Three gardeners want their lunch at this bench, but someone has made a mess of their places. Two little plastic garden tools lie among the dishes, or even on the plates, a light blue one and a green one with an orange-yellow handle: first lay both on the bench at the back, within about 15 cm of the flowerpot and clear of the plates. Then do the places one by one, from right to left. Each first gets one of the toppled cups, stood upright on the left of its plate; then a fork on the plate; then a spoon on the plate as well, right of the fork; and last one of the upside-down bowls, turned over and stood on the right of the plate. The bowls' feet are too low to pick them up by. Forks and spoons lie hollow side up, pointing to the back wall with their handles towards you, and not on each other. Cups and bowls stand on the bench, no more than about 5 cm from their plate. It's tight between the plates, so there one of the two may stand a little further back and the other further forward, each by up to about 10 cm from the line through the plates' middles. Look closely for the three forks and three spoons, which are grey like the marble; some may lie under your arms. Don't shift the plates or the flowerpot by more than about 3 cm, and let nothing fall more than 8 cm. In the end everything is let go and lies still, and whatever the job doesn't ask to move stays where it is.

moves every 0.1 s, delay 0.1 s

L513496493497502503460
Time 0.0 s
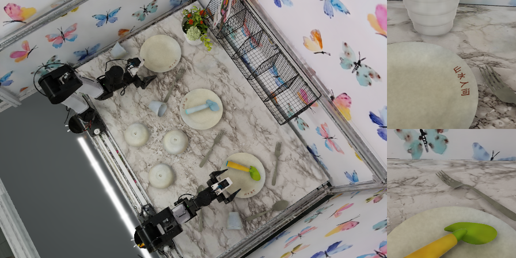C575 R540833285582525552554496416093 L447837413577531555559498419093

L525492485494505505460
L529487485494505505470
L529486482493505506489
L526495479491504509494
L528499473490505511500
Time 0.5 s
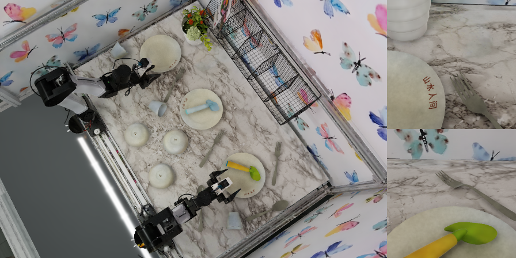C575 R540833285582525552554496416093 L460833405580540544550495414044

L519499482493502508500
L517500481494502509500
L518503478493502511500
L526500470493504512500
L519500479495502509500
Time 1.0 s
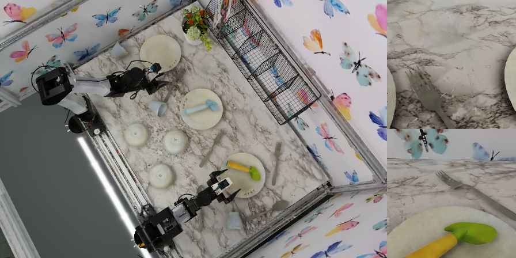C575 R540833285582525552554496416093 L469831396579551535544494410044

L514503479495502510500
L513505476495502512500
L520502469496503512500
L516498475497503508500
L512501476498502509500
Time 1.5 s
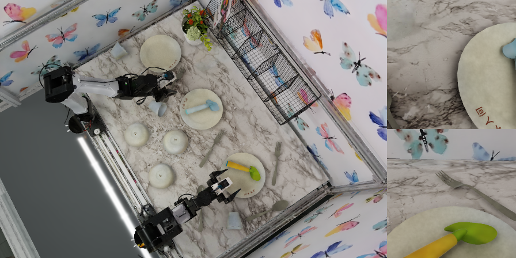C575 R540833285582525552554496416093 L478830383575561526537494407044

L510504474498502512500
L515503470498502512500
L512501474498502509500
L506504480499501508500
L503507485500500508500
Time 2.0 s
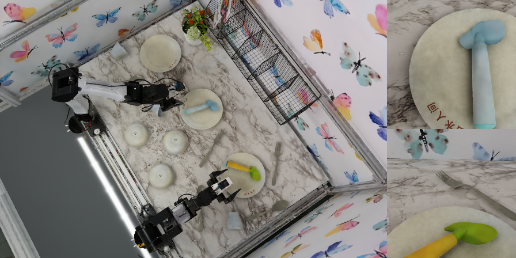C575 R540833285582525552554496416093 L483831373568570521533496406044

L504506485500500508500
L506504484500501506500
L505502488501500505500
L503501492501500504500
L503501493501499503500
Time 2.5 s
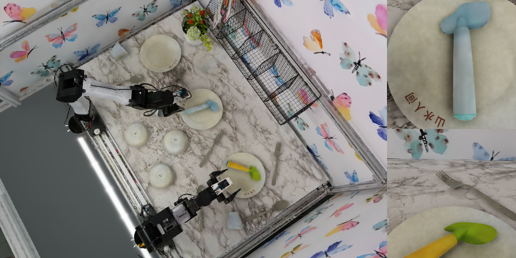C575 R540833285582525552554496416093 L485834367564574519530498405044

L504500493501499503500
L505500492
L505500492501500502500
L503499496
L502498499
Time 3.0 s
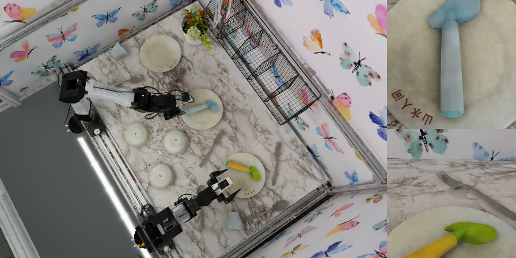C575 R540833285582525552554496416093 L486835364562576518529499404044

L502497500
L503497500
L503496500
L503496500
L503497500
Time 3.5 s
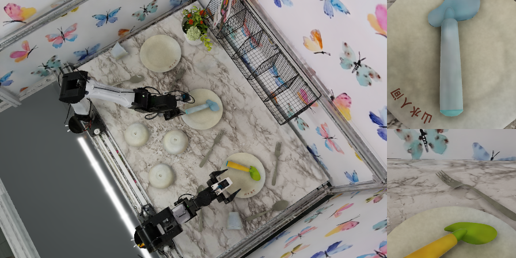C575 R540833285582525552554496416093 L486834364562576518529499404044

hold
hold
hold
hold
hold
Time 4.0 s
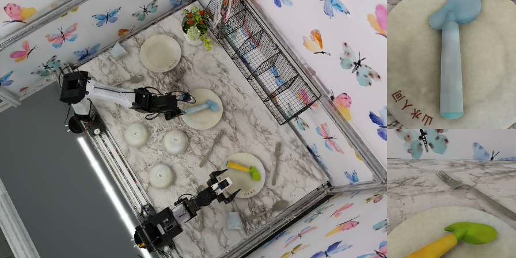C575 R540833285582525552554496416093 L486834364562576519530500405044

hold
L507512502
L514526505
L518531506
L521533507
L523530509499499496500
L521519509499500495500
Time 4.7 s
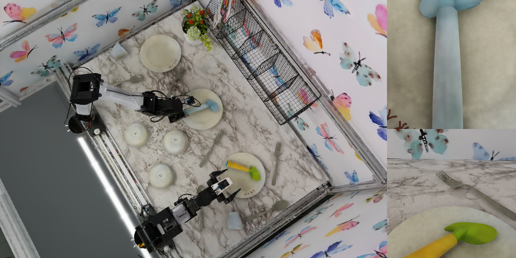C575 R540833285582525552554496416093 L491848365558579520531501405044

L519515507499500495500
L519510506499501495500
L519509505499501495500
L515510505499502496500
L510507504499502497500
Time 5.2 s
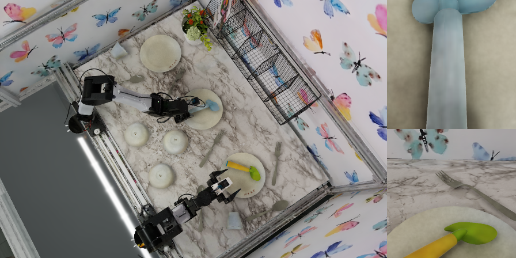C575 R540833285582525552554496416093 L496856367560578520532500405044

L508503503499502497500
L506500503500502498494
L505500503500501498494
L504500503500501499488
L503500503500501499488
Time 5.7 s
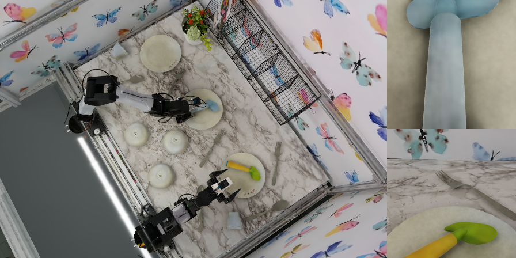C575 R540833285582525552554496416093 L497856367561577520531500405034

L503500503500501499488
L502500502499501499488
L501500501499501499488
L501500500499501499488
L500501500500501500494
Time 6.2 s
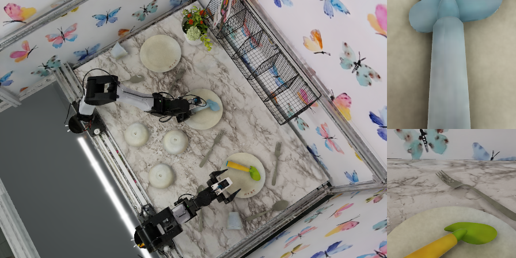C575 R540833285582525552554496416093 L498856367562576519531499405024

L499501499500500500494
L499493500500500500494
L499485500500500500504
L499469500
L499453500
L499455500
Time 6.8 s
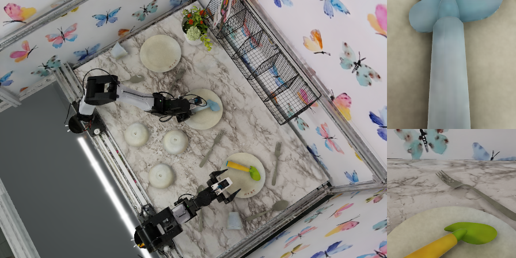C575 R540833285582525552554496416093 L498854367560578519530500405024

L499463500
L497478500
L495489500
L496489500
L498487500
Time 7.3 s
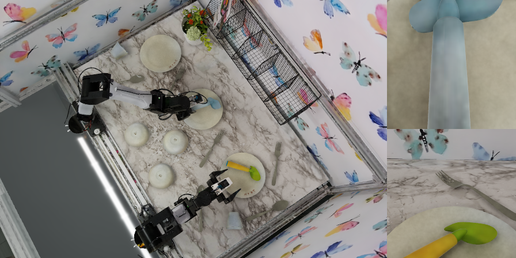C575 R540833285582525552554496416093 L498848367560577519530500405024

L500486500
L501487500
L502491500
L501496500
hold
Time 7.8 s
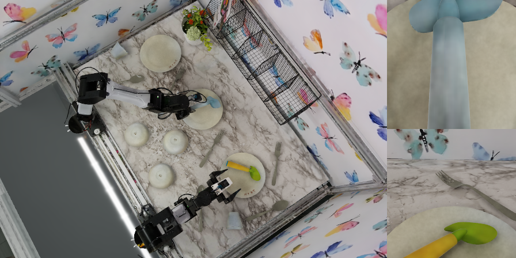C575 R540833285582525552554496416093 L498844367562576519530499405024

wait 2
L500499515500499501500
L500497530
L500496537
L497496541500499501500
L495497537
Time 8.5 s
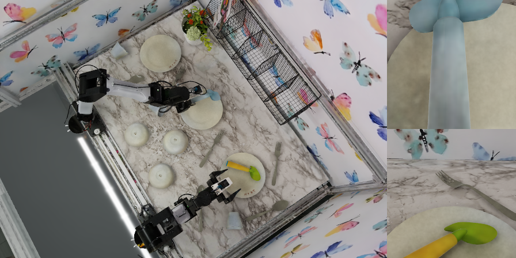C575 R540833285582525552554496416093 L497843379560577522534500406024

L494495537499502502500
L496495525
L492494525499502501500
L487494525499502501500
L482494530499501501500
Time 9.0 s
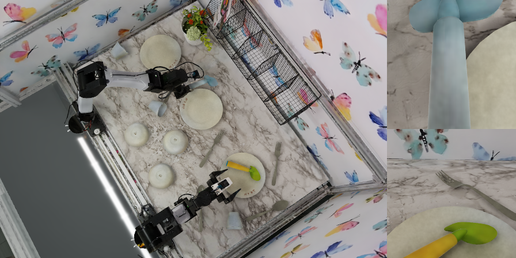C575 R540833285582525552554496416093 L494840394559578522536500407024

L485497524
L477500519499500502500
L469504513499501504500
L460505514498500505500
L469506511498500504500
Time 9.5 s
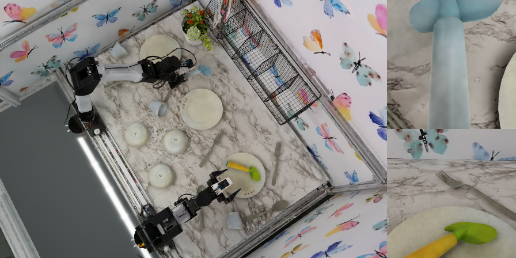C575 R540833285582525552554496416093 L486837404558578524538500408024

L467507510498499504500
L464510505498500504500
L455511505497500505500
L465509504497500504500
L466507506498500504500
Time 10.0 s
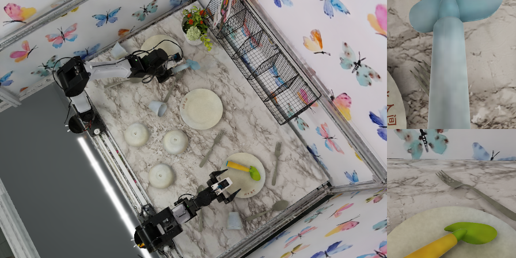C575 R540833285582525552554496416093 L472835410555579527542501409024

L465509506497501504500
L456511508496501506500
L465511506497500505500
L467510505497501504500
L466510505496502504500
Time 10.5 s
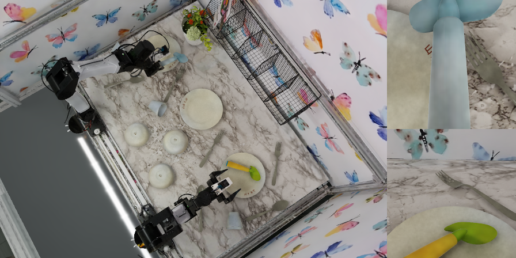C575 R540833285582525552554496416093 L460834416553580529545502411024

L459509509495502504500
L468509507496501504500
L470508506496502503500
L470508507495503503500
L465506512495502502500
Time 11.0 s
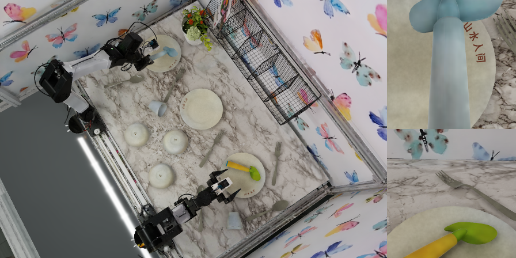C575 R540833285582525552554496416093 L447832423551581529547502412024

L472507509495502502500
L480503511496503500500
L485499516496504499500
L485493526497503498500
L490497521497502498500
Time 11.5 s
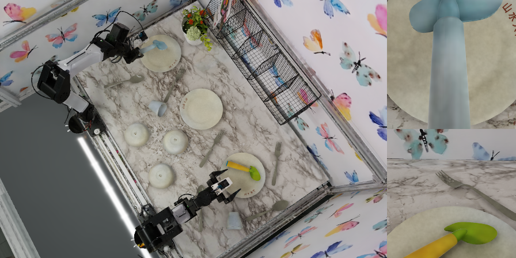C575 R540833285582525552554496416093 L436829434550581531551502414024

L498503521496503499500
L503508522495503500500
L505505532495503499500
L502506525496502499500
L507508525496502498500
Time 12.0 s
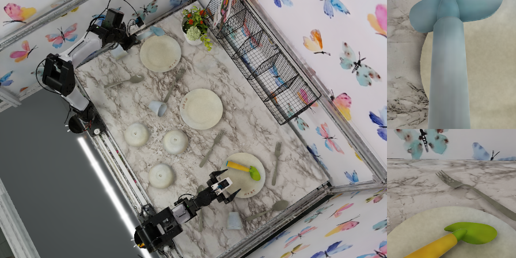C575 R540833285582525552554496416093 L434825447551580533552503414024

L513512525495502499500
L517513534495501498500
L512514524496501499500
L513517522495501499500
L519520523495501499500
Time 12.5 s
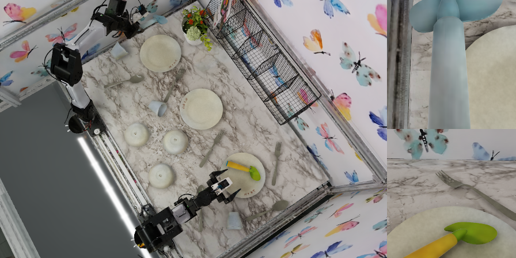C575 R540833285582525552554496416093 L438825458551579533552502415024

L525522532496501498500
L519522521496501499500
L521525518495500499500
L526525520496500498500
L533528527496499498500
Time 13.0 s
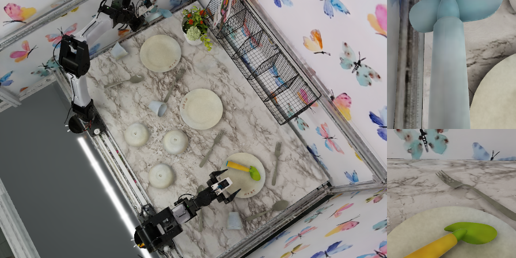C575 R540833285582525552554496416093 L446828472552578534552502415024

L527529517496500499500
L528533513496500499500
L530534514496499499500
L536535520497498499500
L529533515497499500500
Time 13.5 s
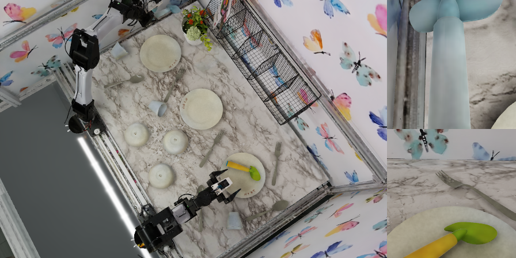C575 R540833285582525552554496416093 L457835479554578534552501415024

L528536509497499500500
L530538508497498500500
L536542511498498499500
L530539507497499499500
L525541504497499500500
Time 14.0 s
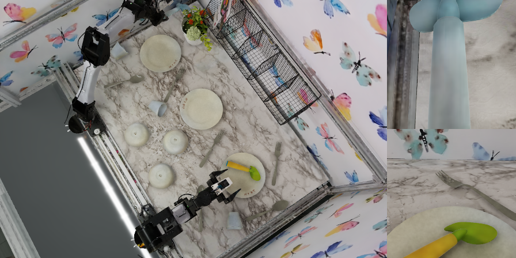C575 R540833285582525552554496416093 L468842483554577534552501415024

L519538504497498500500
L519536506
L519537504
L516534501
L511533500
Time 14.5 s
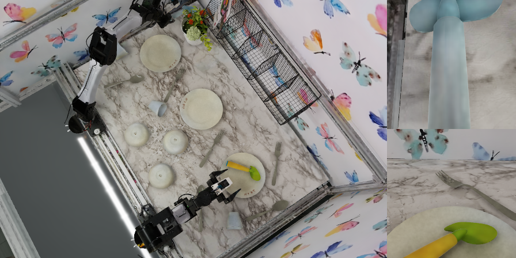C575 R540833285582525552554496416093 L473849485554577534553500415024

L507532499
L505531499
L505532499
L504535497497500500500
L503536496496500501500
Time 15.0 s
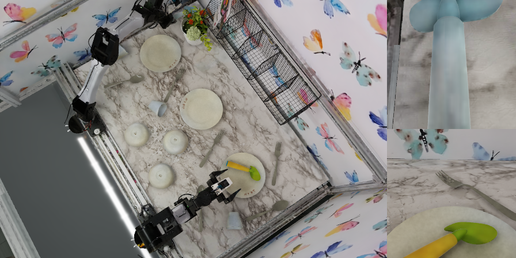C575 R540833285582525552554496416093 L474850486555576535554501416024

L502537495496500501500
L501538494495500502500
L501537493495500502520
L501536493495500502520
L501535492495500502513
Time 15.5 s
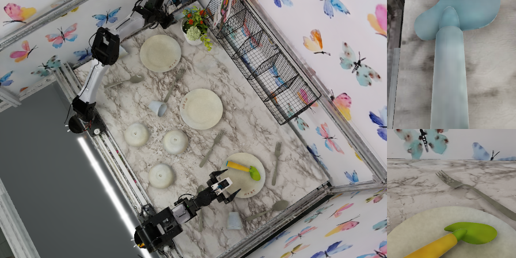C575 R540833285582525552554496416093 L475851487555575536554501416043

L500535492495500502500
L500535491494500502500
L500535491494500502500
L500531491494500502500
L500522493496500502500
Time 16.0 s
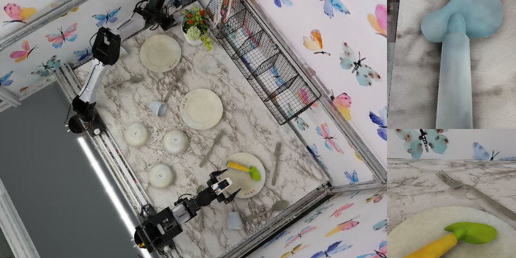C575 R540833285582525552554496416093 L474858485554577534554499416043

L502508496
L501504497
L500504498
L499504498
L498503499
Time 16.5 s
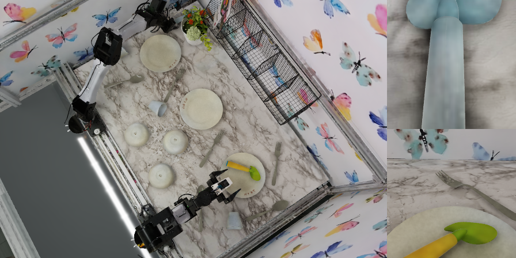C575 R540833285582525552554496416093 L475859485554577534554499416043

L498503499
L498504499
L498503499
L498503499
L498503499
L498503499
L498503499
L499503499
L498503499
L498503499
L498503499
L499503499
L499503499
R500501497497501506500 L495489496
R500502494494502511500 L491474493
R500500494494503512500 L490468492
R501500493493503513500 L486456486
R499509490491504517500 L485444484501502499500
R498512487490505519500 L485432482503502497500
